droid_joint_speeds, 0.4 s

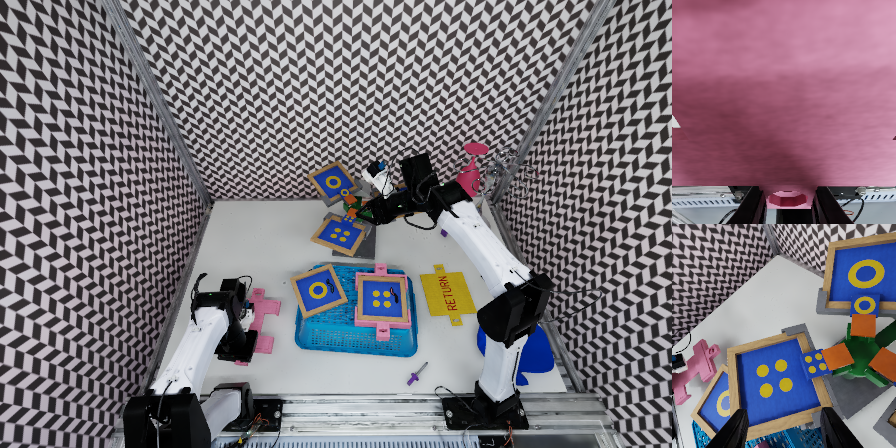R joints 24 112 119 -52 -30 -5, 431 -17 294, 35 71 -62, 73 -61 -29, 51. L joints 3 65 41 -75 -1 6, 119 313 71, -17 1 -99, -8 -100 0, 32. Camera -107 58 905, 63 1 -78, -1 -100 -1

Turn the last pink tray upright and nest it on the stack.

[0.02, -0.20, 0.00, -0.37, -0.16, 0.31, 0.45, 0.17, -0.39, 0.16, -0.13, 0.01, 0.42, 1.00]
